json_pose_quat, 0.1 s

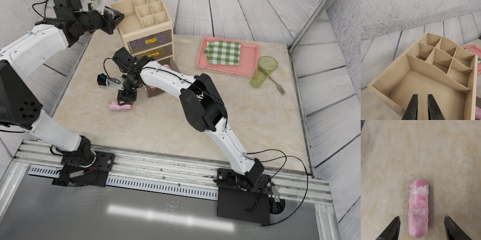R 263 228 76, -11 60 -79, 98 18 0, 60. L 486 230 289, 82 -44 -35, -48 -88 -2, 13. Camera -102 -77 708, 42 6 -91, 14 -99 0
{"right": {"position": [0.263, 0.228, 0.076], "rotation": [0.247, -0.608, -0.726, -0.207], "gripper": 0.060}, "left": {"position": [0.486, 0.230, 0.289], "rotation": [0.134, 0.795, -0.209, 0.553], "gripper": 0.013}}

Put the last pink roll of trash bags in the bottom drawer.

{"right": {"position": [0.259, 0.232, 0.064], "rotation": [0.246, -0.615, -0.723, -0.197]}, "left": {"position": [0.485, 0.232, 0.271], "rotation": [0.135, 0.810, -0.201, 0.534], "gripper": 0.012}}
